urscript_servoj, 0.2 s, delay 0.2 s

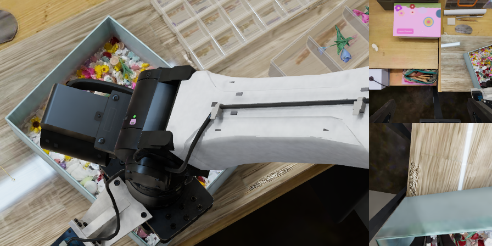R joints 44 107 67 -47 -7 -56, 226 21 27, -5 13 -99, 98 17 -3, 14. L joints 14 77 98 -84 6 11, 273 278 312, 46 2 -89, 2 -100 -1, 95. Camera 58 74 844, 27 -15 -95, -50 -87 0
servoj([0.7703, 1.8649, 1.1711, -0.8244, -0.1249, -0.9721]) # right
rq_move(216) # right
servoj([0.2424, 1.3438, 1.7088, -1.4699, 0.1012, 0.1957]) # left
rq_move(0) # left

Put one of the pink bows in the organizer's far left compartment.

servoj([0.7623, 1.8303, 1.1770, -0.8336, -0.1248, -0.9836]) # right
rq_move(249) # right
